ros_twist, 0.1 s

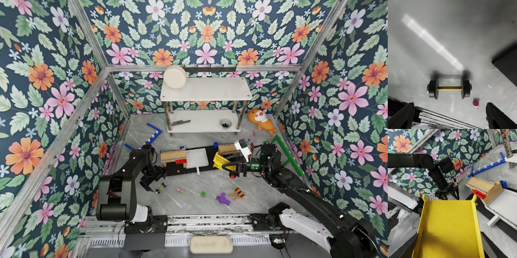R 201 -68 255, 20 96 -22, 77 -29 -57, 68. L 185 270 60, -16 -21 -97, 75 -66 2, 86. Camera -125 84 908, 63 -1 -78, -2 -100 0

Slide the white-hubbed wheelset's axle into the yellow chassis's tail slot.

right_twist: {linear: {x: -0.046, y: 0.033, z: -0.001}, angular: {x: 0.11, y: 0.01, z: 0.18}}
right_gripper: {position: 0.051}
left_twist: {linear: {x: 0.000, y: 0.000, z: 0.000}, angular: {x: 0.00, y: 0.00, z: 0.00}}
left_gripper: {position: 0.087}
